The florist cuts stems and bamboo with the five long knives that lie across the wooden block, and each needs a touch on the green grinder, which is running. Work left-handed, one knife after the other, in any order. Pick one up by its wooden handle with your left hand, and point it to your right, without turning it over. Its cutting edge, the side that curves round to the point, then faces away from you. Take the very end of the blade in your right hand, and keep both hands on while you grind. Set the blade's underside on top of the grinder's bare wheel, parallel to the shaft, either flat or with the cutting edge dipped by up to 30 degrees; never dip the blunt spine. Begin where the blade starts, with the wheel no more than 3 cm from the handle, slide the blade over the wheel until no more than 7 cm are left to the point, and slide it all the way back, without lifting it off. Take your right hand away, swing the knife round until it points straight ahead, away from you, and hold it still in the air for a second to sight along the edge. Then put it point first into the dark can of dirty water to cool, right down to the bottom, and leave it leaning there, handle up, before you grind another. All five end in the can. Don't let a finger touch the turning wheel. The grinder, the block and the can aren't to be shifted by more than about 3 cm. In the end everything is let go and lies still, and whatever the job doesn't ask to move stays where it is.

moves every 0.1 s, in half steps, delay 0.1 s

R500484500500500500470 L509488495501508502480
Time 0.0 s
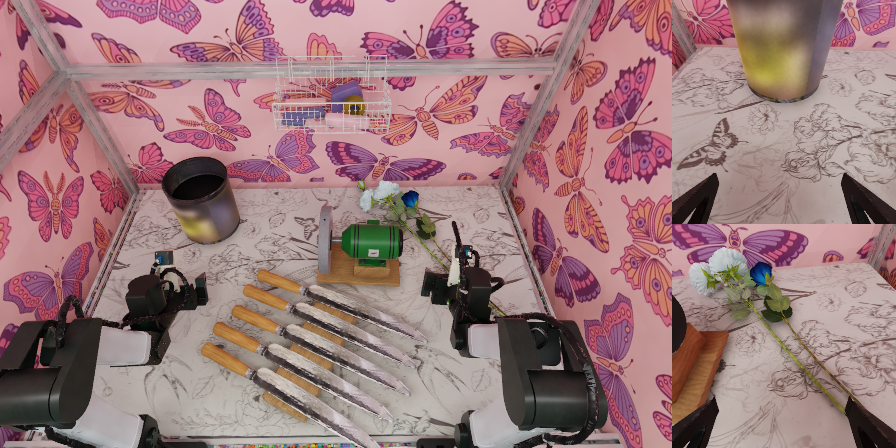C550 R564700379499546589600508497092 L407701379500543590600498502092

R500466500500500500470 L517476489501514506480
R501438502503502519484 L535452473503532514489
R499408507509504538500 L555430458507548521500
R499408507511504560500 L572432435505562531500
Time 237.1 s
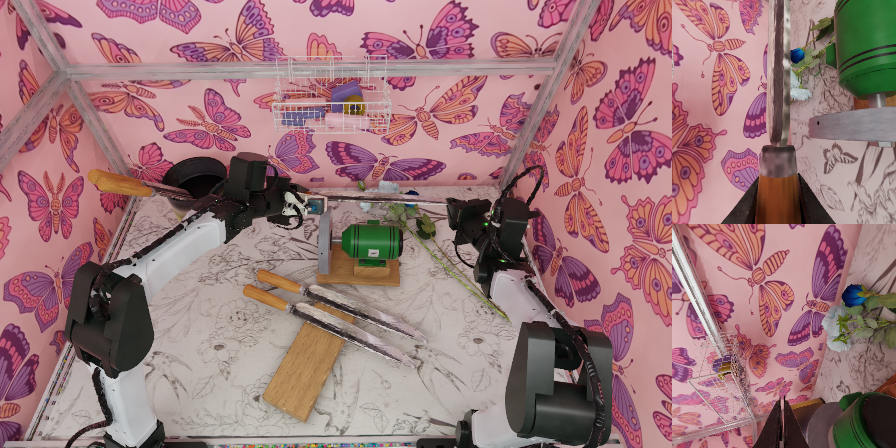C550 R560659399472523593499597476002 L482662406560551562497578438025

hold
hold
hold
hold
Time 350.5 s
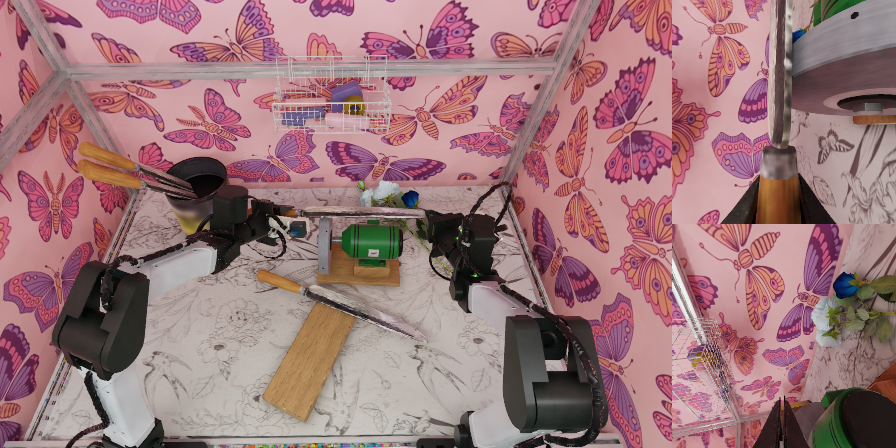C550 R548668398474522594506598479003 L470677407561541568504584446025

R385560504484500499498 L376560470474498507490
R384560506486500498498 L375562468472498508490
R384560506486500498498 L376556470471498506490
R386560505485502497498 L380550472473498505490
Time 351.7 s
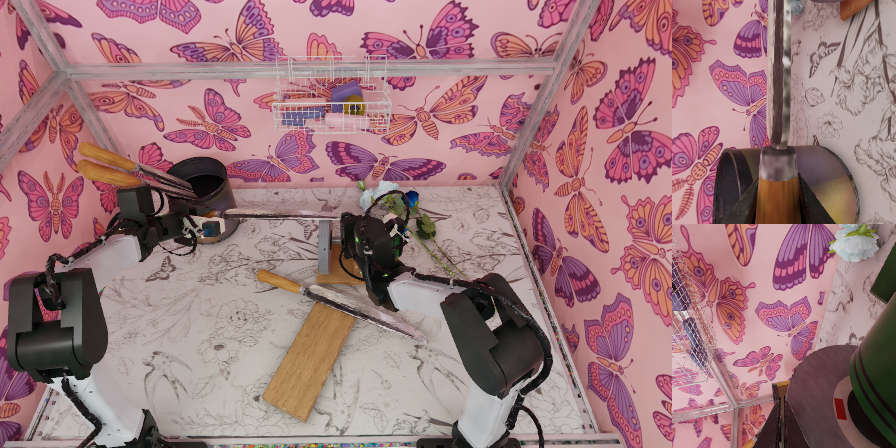C550 R502672400471521593501598478003 L424678407557547568501582442025

R547554500489506506498 L541494492486500512490
R576552499490504503498 L570502491488500511490
R605552495488502499498 L599512487489500506490
R622554491485502497498 L615520483488500502490
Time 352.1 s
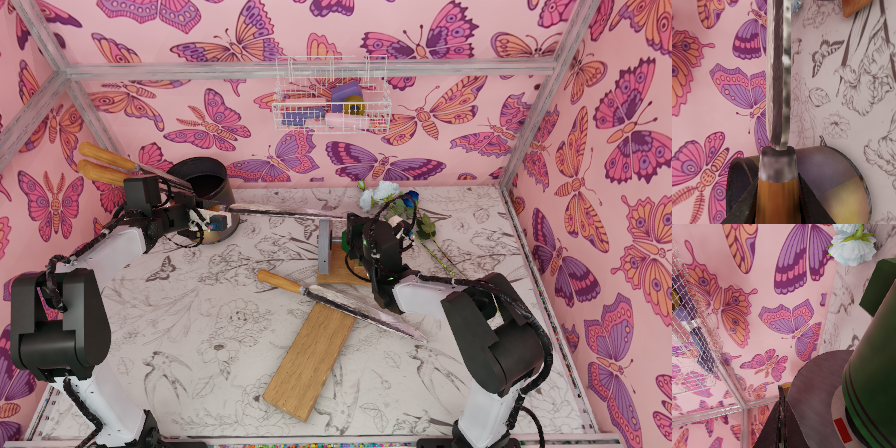C550 R508673400470518594496598480003 L430676409554550568496582443025

R625556489484502495498 L620528479487500500490
R622556488483502493498 L618534475486498498490
R622556488483502493498 L618538475486500498490
R624554487481502494498 L619542477486500498490
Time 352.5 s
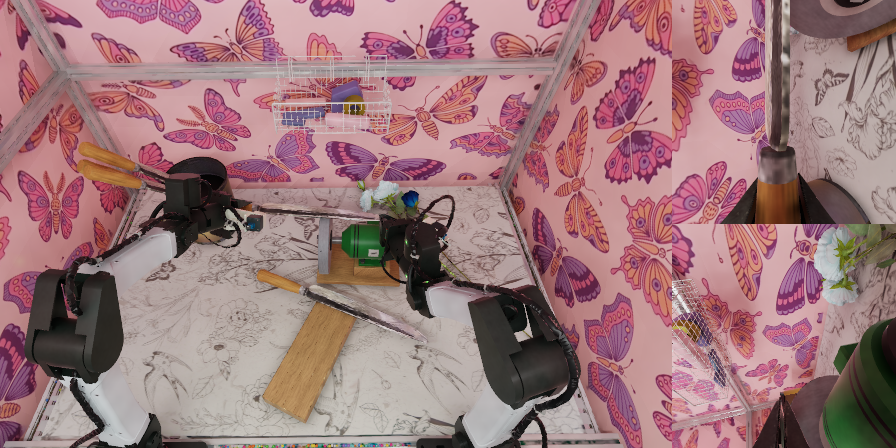C550 R527673399469518594495598480003 L449675409552551568494582443025

R624556487482504496498 L620542480486502498490
R626558486479504495498 L623540481485502497490
R621560487478504498498 L617540482486504498490
R617560487478506498498 L612542478484504499490
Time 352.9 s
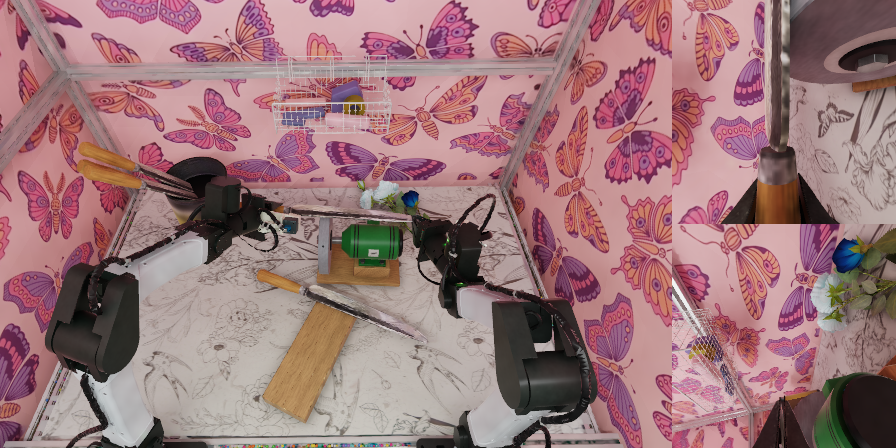C550 R545673398469517593496598480003 L467676409552549570495583445025

R590558487478506498498 L586542475484504499490
R567558490479506499498 L562542477482504500490
R540544495484506499498 L538530478486504498490
R528530501490508498498 L527518482489504497490
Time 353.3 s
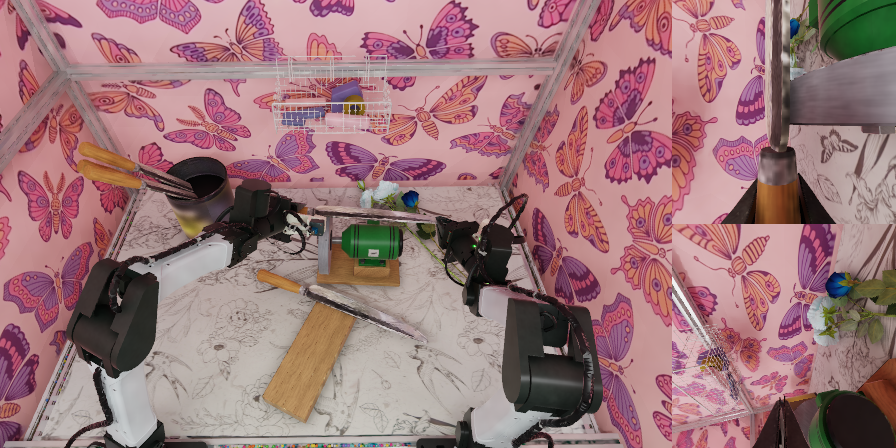C550 R557673397468518593496598480003 L479676408552548571495584446025

R518490504496508497498 L518482482492506493490
R513450507500508496498 L514446484497506490490
R510422506501508493498 L511424483498506488490
R507398510505508493498 L507402483502506487490
